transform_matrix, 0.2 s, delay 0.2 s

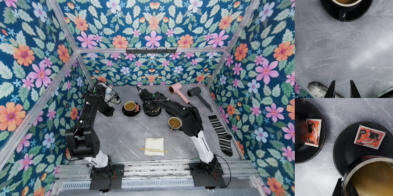R 406 45 97, 36 11 -93, 28 -96 0, 11. L 317 308 173, 16 -12 -98, -61 -79 0, 21. Camera -126 67 876, 64 -2 -77, -2 -100 0
right matrix: 0.889 0.280 0.362 0.406 0.258 -0.960 0.110 0.045 0.378 -0.004 -0.926 0.097; gripper: 0.011
left matrix: 0.777 -0.610 0.156 0.317 -0.597 -0.793 -0.125 0.308 0.200 0.003 -0.980 0.173; gripper: 0.021

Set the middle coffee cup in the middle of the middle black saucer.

right matrix: 0.869 0.180 0.460 0.440 0.158 -0.984 0.087 0.048 0.469 -0.003 -0.883 0.102; gripper: 0.000
left matrix: 0.777 -0.610 0.156 0.317 -0.597 -0.793 -0.125 0.308 0.200 0.004 -0.980 0.173; gripper: 0.022
